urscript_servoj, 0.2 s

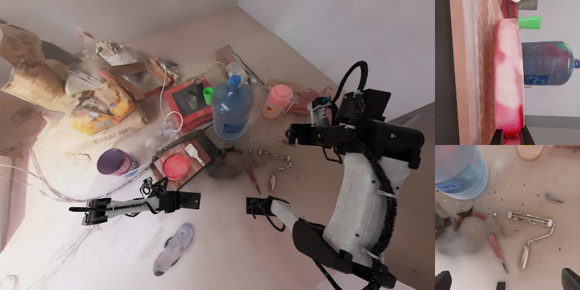R joints -12 77 98 -83 -7 -12, 279 -269 513, 48 2 -87, 3 -100 -1, 94. L joints 101 166 66 -72 55 84, 110 379 110, 92 -39 -9, 7 -6 100, 16. Camera 49 15 936, 36 5 -93, 8 -100 -3
servoj([-0.2107, 1.3401, 1.7100, -1.4477, -0.1232, -0.2075]) # right
rq_move(0) # right
servoj([1.7711, 2.9001, 1.1589, -1.2485, 0.9595, 1.4743]) # left
rq_move(213) # left

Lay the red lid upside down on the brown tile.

servoj([1.7802, 2.9062, 1.1557, -1.3057, 0.9585, 1.4922]) # left
rq_move(255) # left
